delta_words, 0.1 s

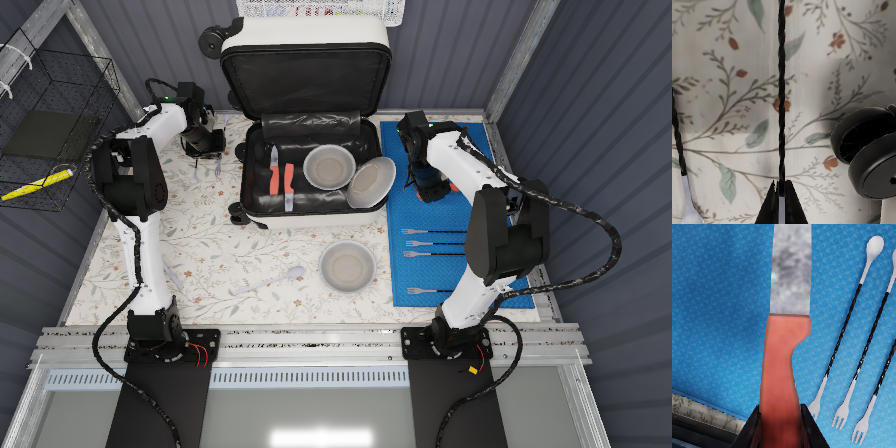R 245 706 518, 36 91 21, 31 10 -95, 24. L -332 776 695, 10 94 31, 99 -12 5, 6. Camera 827, 1 86 52, 100 -1 0

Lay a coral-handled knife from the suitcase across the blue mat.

R right 26 down 32 near 9 tipnear 3 cw 8 tipleft 1 close 24 L right 0 close 6
